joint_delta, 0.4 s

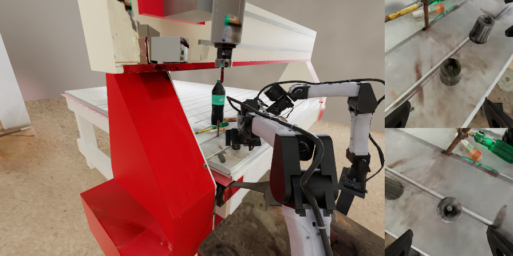R joints 27 103 97 -43 0 0, 436 -207 276, 59 30 -75, 45 -89 0, 89. L joints -47 125 119 -35 0 0, 413 -15 261, 52 -56 -65, -73 -68 0, 92. Camera 74 638 605, 64 -68 -37, -73 -69 0

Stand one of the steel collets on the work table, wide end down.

R500551493548499501483
